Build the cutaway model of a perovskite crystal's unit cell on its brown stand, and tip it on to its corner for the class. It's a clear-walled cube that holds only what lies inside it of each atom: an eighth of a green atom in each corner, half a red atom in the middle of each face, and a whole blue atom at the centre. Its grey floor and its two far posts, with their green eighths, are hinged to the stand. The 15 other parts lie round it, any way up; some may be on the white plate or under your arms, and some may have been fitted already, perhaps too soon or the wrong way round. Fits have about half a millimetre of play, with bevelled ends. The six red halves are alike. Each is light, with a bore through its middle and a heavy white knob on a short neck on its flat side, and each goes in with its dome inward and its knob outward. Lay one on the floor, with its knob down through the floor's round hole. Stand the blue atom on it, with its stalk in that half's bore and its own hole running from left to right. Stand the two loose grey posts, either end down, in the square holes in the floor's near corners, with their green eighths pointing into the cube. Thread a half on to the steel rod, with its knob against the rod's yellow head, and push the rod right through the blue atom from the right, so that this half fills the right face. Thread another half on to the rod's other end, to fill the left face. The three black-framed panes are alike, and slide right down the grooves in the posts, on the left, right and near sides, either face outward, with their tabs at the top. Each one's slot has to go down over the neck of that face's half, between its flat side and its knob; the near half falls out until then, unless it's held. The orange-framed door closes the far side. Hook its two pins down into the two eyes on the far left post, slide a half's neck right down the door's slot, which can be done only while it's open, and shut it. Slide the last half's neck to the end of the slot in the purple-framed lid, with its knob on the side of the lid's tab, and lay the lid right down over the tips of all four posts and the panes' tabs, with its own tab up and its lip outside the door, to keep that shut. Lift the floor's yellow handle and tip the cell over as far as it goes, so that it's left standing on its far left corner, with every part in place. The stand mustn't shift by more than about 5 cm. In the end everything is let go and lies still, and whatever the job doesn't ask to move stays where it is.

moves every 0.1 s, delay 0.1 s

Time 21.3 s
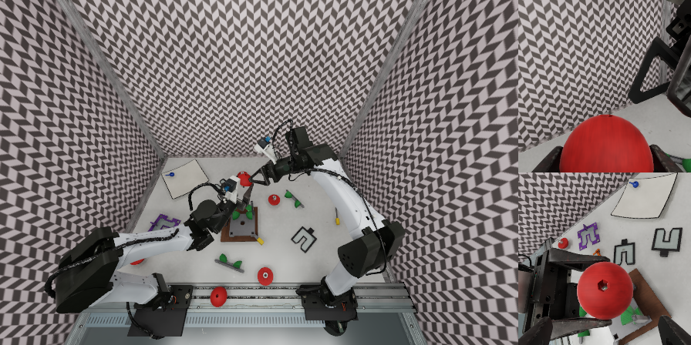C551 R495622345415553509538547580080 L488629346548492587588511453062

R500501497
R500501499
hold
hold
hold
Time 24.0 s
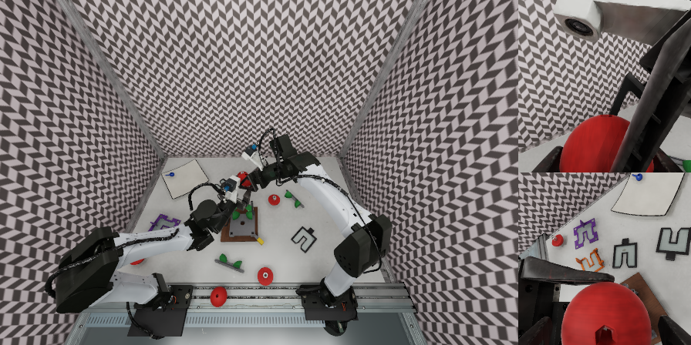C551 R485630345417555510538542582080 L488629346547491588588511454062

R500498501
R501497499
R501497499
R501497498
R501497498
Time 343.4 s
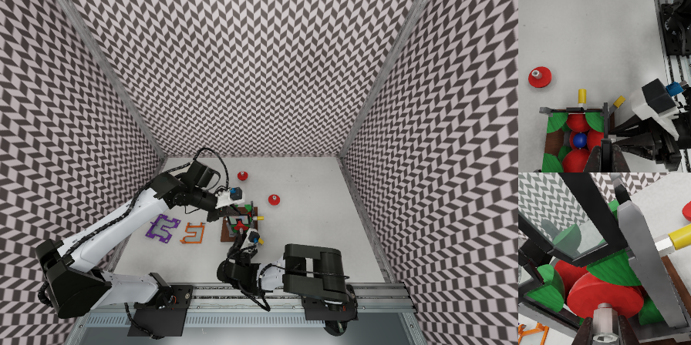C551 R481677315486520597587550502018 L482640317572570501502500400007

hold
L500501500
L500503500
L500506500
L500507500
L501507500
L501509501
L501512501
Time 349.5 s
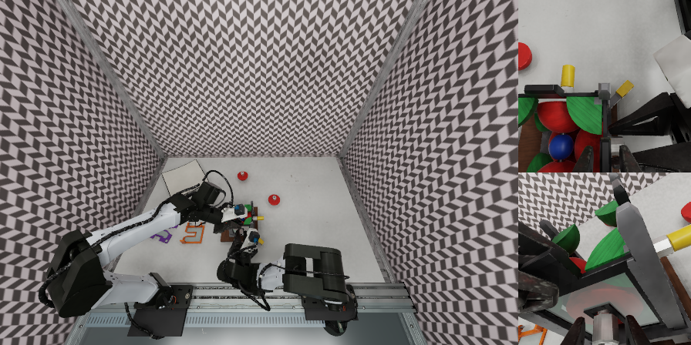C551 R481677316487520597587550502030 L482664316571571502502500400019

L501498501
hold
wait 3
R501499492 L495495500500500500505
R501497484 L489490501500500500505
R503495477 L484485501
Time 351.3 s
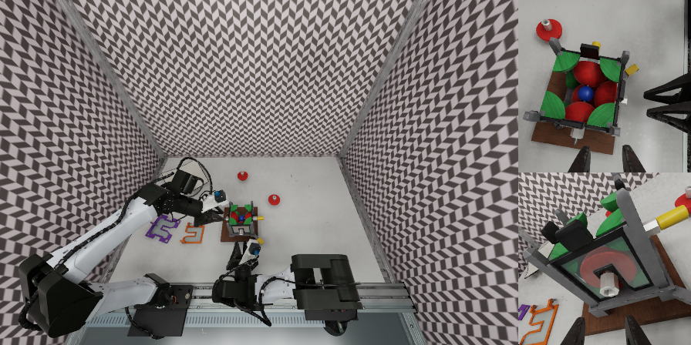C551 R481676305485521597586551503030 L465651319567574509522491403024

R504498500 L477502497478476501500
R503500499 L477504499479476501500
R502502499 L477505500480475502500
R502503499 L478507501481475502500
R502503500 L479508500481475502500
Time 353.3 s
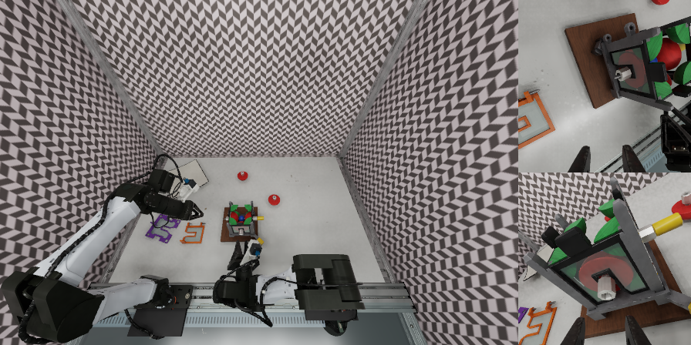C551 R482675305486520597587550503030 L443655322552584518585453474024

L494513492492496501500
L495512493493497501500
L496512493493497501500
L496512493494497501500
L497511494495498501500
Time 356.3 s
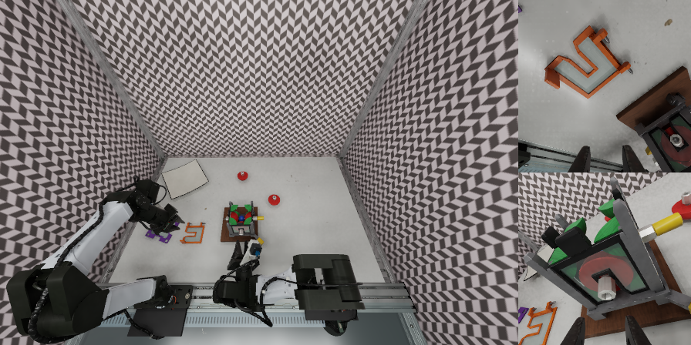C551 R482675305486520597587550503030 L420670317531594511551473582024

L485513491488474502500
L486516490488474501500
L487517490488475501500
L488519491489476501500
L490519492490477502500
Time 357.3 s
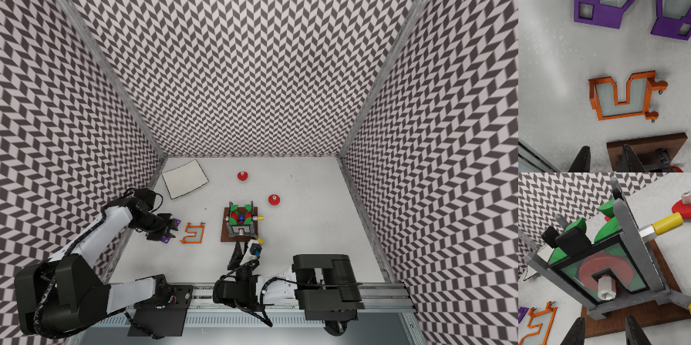C551 R482675304486520597587550503030 L412680313525597505507493600024

L498511493495493500500
L498511493495494501500
L499510493495494501500
L499507494496496501500
L500505495497497500500
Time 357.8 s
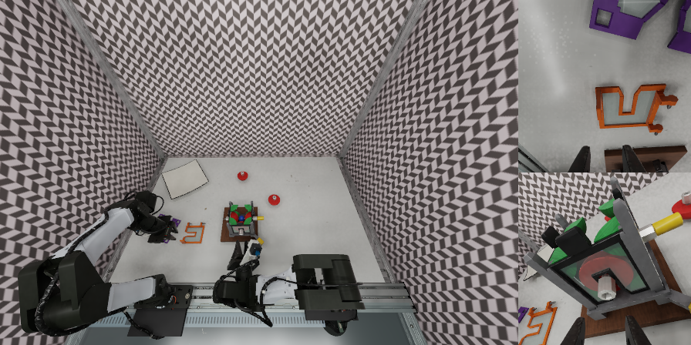C551 R482675304486520597587550503030 L412683312524597504500496600024

L500504495
L500504495
L501503495
L501503495
L501502495
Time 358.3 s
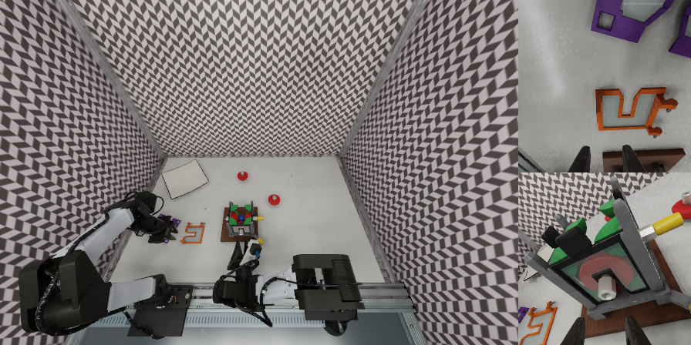C551 R482675304486520597587550503030 L411683312524597504499496600024

L501502497
L500501498
L500500498
hold
hold
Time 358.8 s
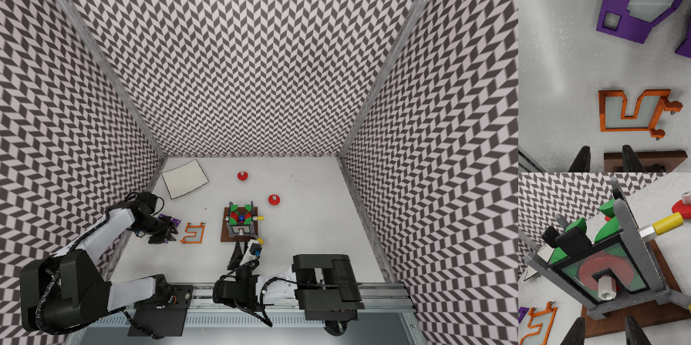C551 R482675304486520597587550503030 L411684311524597503498498600024

hold
hold
hold
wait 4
L502507504502500501500
L503513507503500501500
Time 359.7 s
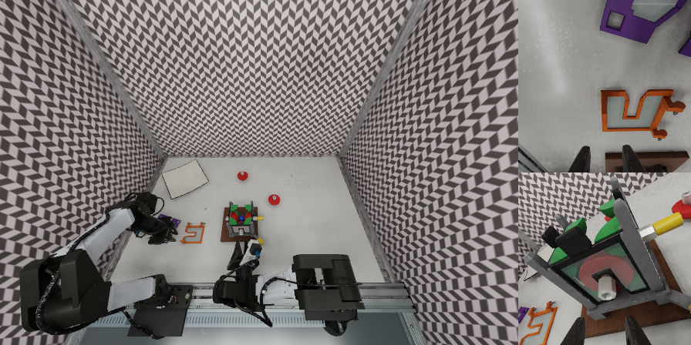C551 R482675304486520597587550503030 L412684311524597502498499600024

L504519506
L504521507
L505520508
L504518509
L503512511503500500500
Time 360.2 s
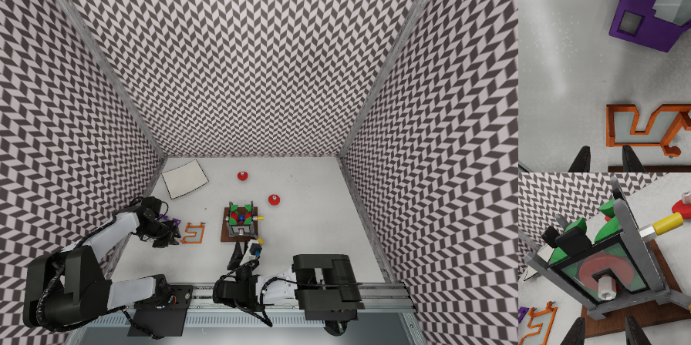C551 R482675304486520597587550503030 L413691309524597501498499600024

L502510509
L503509508
L504510505
L504509504
L504509503501500500500
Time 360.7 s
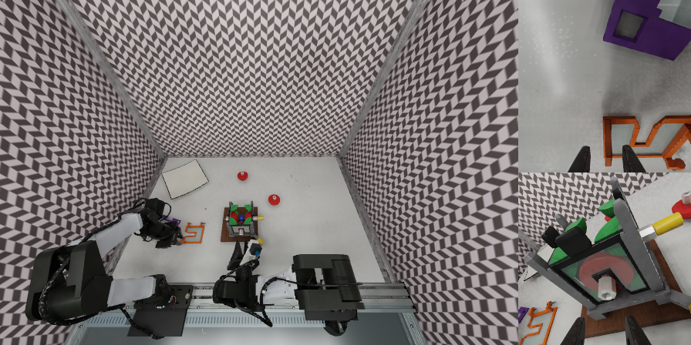C551 R482675304486520597587550503030 L414695310524597502498499600024

L504508503500500499500
L504507503
L503505503
L503503504
L503502504
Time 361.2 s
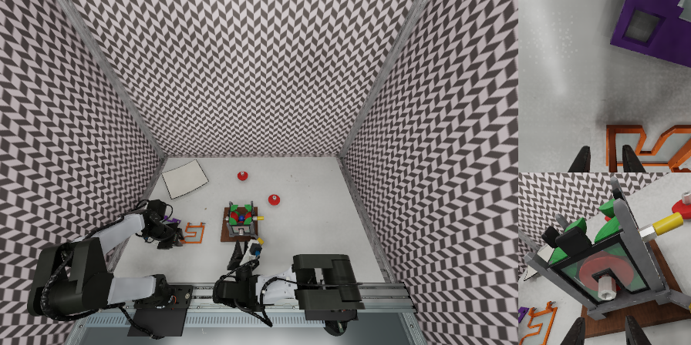C551 R482675304486520597587550503030 L414697310524597501498500600024

L503502504
L503502504
L503502503
L502501502
hold
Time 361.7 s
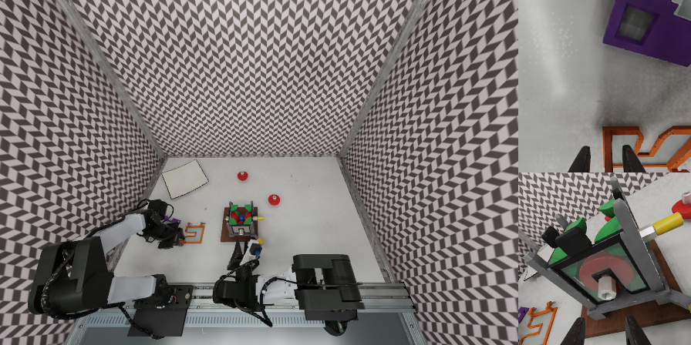C551 R482675304486520597587550503030 L415697310524597502498499600024

hold
hold
hold
hold
hold
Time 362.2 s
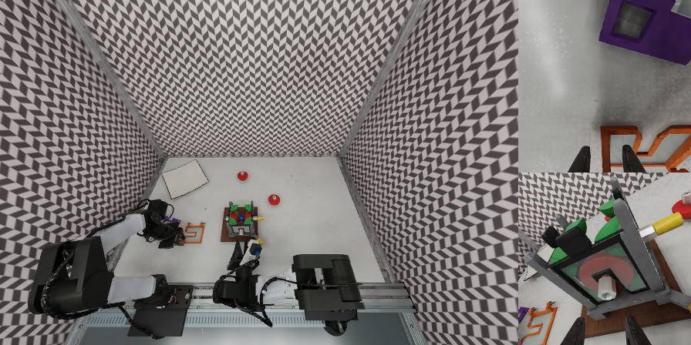C551 R482675304486520597587550503030 L415697311525597502498498600024

hold
L500500500500501500476
L500500500500501500476
L500500500500501500492
hold
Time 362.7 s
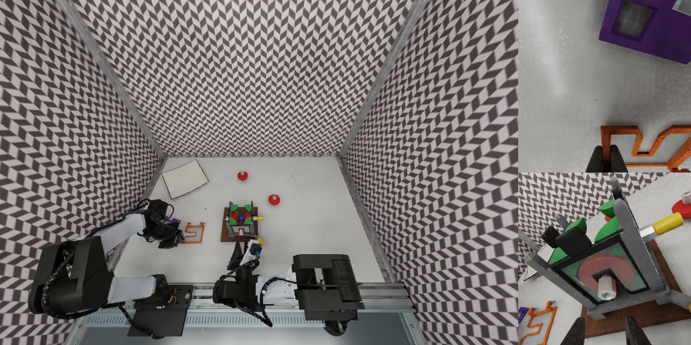C551 R482675304486520597587550503030 L415697311525597502498499600005

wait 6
L500491500
L500483500
L500475500
L499469502
L499466502
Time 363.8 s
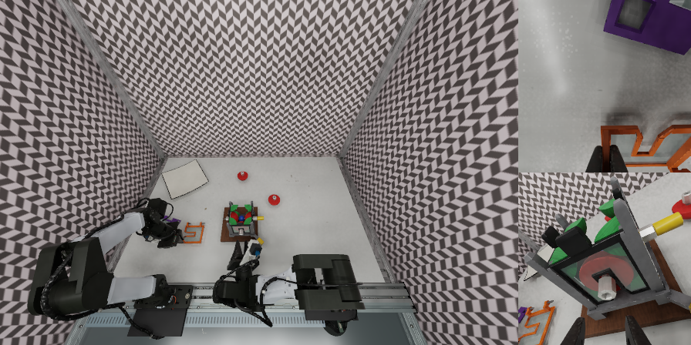C551 R482675304486520597587550503030 L415693311525597501499499600005

L500467499
L503470502503504499496
L506472506505508498496
L510473515510514496496
L512472522514518494496
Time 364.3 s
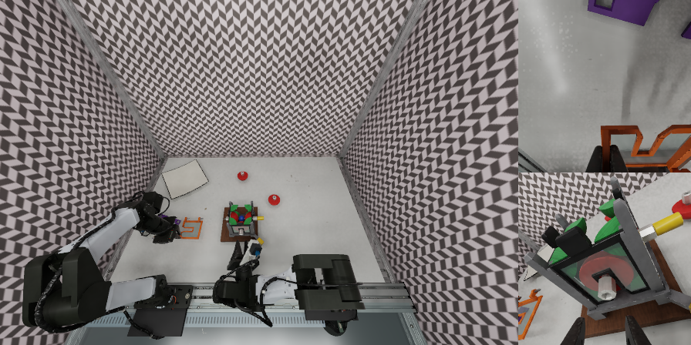C551 R482675304486520597587550503030 L416684313526596503505496600005

L514472528518520494496
L515474530519521494496
L516476532520522494496
L515477535521523494496
L515477538522523494496
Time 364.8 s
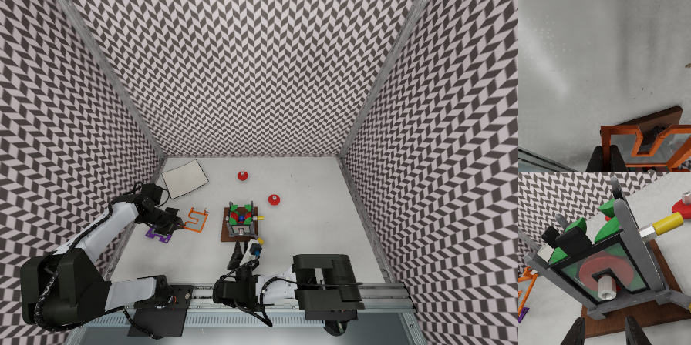C551 R482675304486520597587550503030 L421676321535593512529478593005

L516476540524522495496
L516475541525522495496
L516474541525521495496
L516474541525521496496
L517473541526521496496
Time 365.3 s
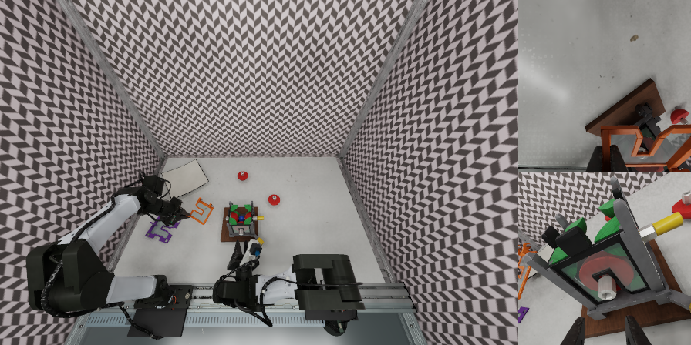C551 R482675304486520597587550503030 L426671332544588520549458576005

L517472541527521496496
L517470541527520496496
L517469541528520497496
L518467540528520497496
L518466539529520497496
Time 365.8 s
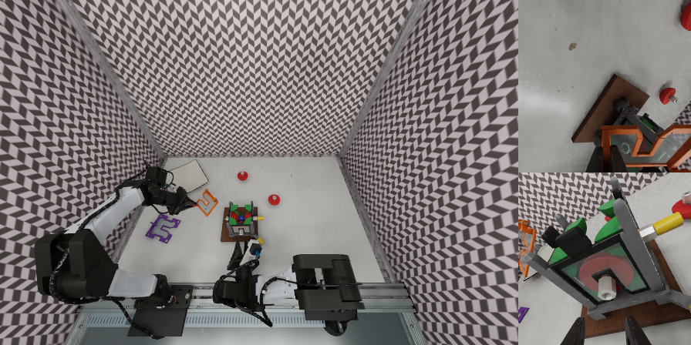C551 R482675304486520597587550503030 L431666343552581528563442551005

L518466539529520497496
L518465538530520497496
L519464538530520497496
L520463537531519497496
L520461536531519497496
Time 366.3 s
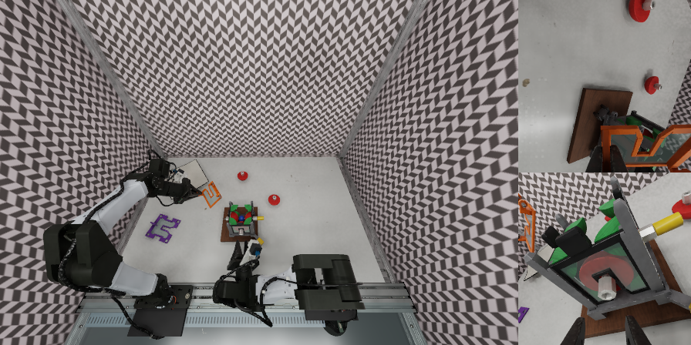C551 R482675304486520597587550503030 L436661352560573533570432523005

L520461534532519497496
L520459534532519497496
L515465527526514497496
L510471520520510497496
L506475514516506497496
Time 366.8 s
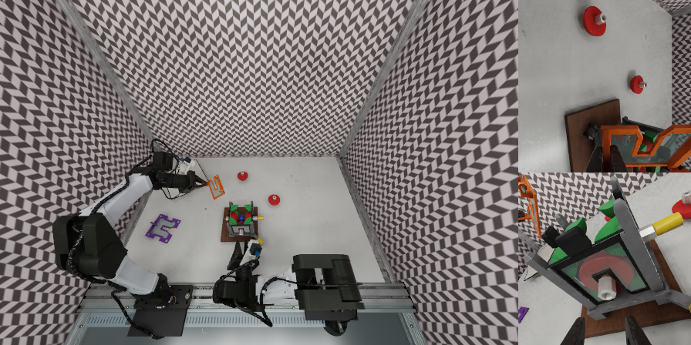C551 R482675304486520597587550503030 L442654360568564536571430492005

L504478512513504497496
L504478513512503497496
L503479512511502497496
L502481511510501498496
L501485508508501499496
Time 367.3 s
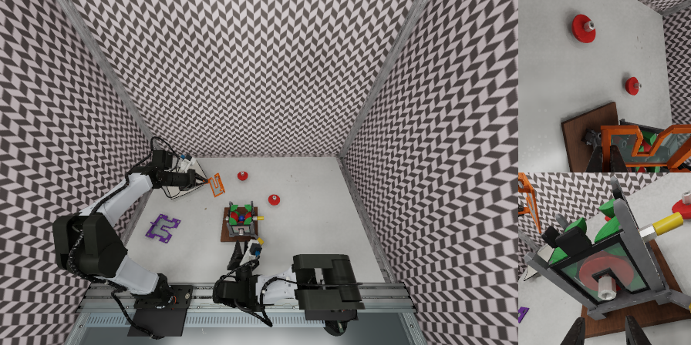C551 R482675304486520597587550503030 L443652361570561538569429486005

L500490505505500499496
L500493502
L499496500
L499497499
L499498498
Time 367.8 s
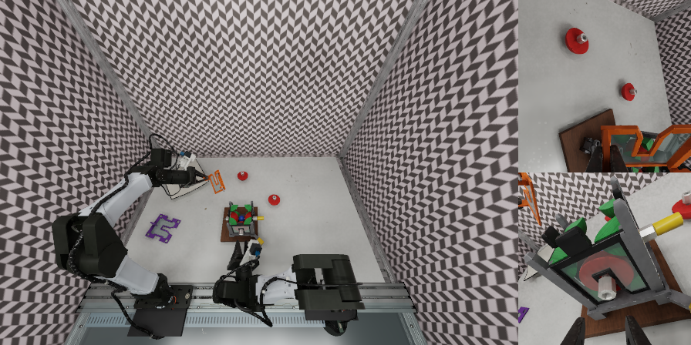C551 R482675304486520597587550503030 L443649364571558541568429482005

L499498498
L499498498
L500499498
hold
hold
L499503499
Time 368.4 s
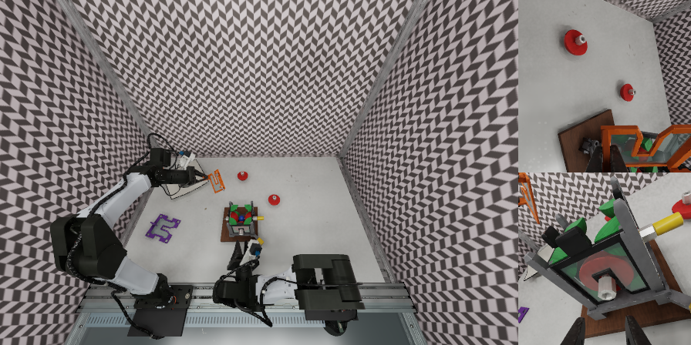C551 R482675304486520597587550503030 L443648363571557541568429481005

L499503499
L499503499
L505497505505505501496
L510491511512510501496
L514485516518514501496
L519482520522516501496
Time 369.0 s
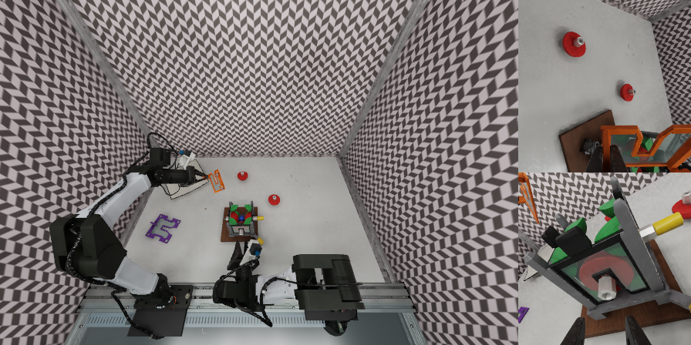C551 R482675304486520597587550503030 L444646364572555542568431473005

L521485520523518501496
L521488519523518501496
L521488519524518501496
L521488518525518501496
L521488516526518501496
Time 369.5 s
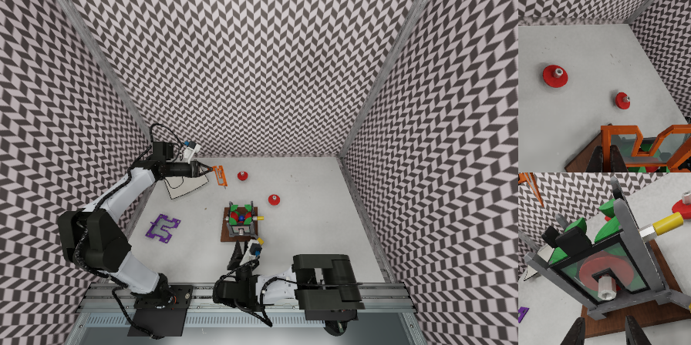C551 R482675304486520597587550503030 L450640370579545541561443444005

L521490515526518501496
L521492514527518501496
L521495513527518501496
L521499510527518501496
L520502508527517501496
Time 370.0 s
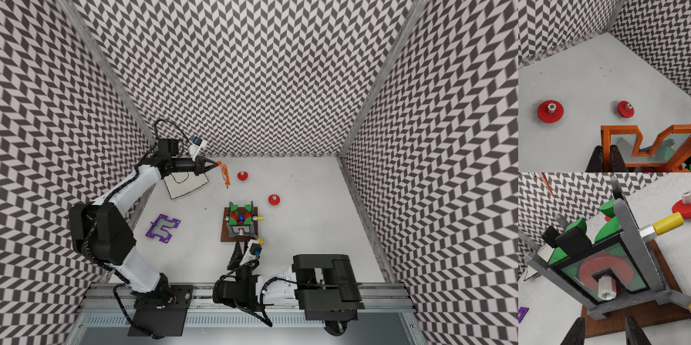C551 R482675304486520597587550503030 L457637373586535536548464420005

L519507505526516501496
L518512502525516500496
L517523498521515501496
L515531495519514501496
L513539491515512501496
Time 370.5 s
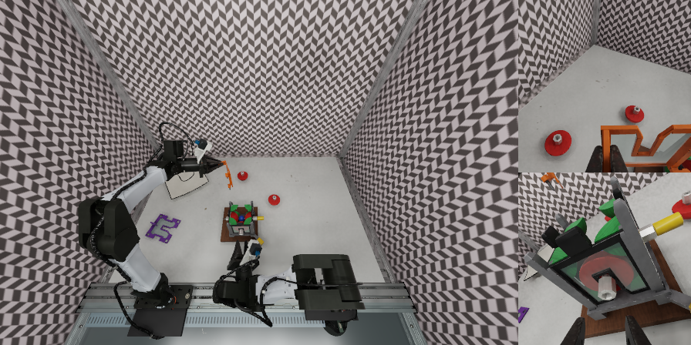C551 R482675304486520597587550503030 L461638373591527531535488407005

L512542488512511501496
L510541486509510501496
L508538486508509500496
L507528491505507500496
L506526491503505500496
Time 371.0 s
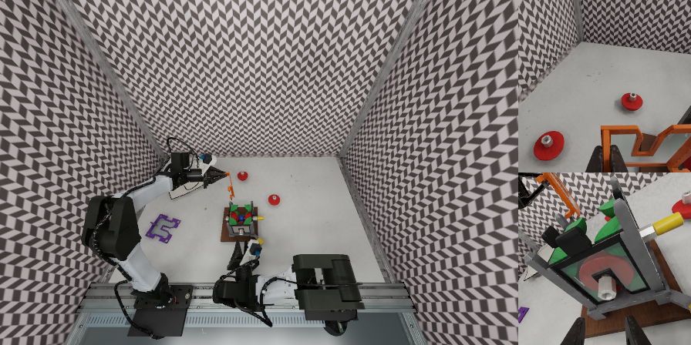C551 R482675304486520597587550503030 L464651367594525524525500403005

L505524491502505500496
L505526489501504500496
L505524493500504500496
L504526494499503500496
L504530495497502501496
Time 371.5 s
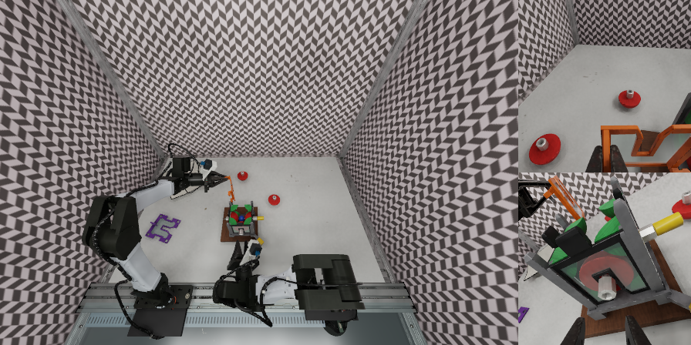C551 R482675304486520597587550503030 L464653365595522522521505402005

L503531496496501502496
L503535497494500503496
L503539497493500504496
L502540497492500504496
L502542498492499504496
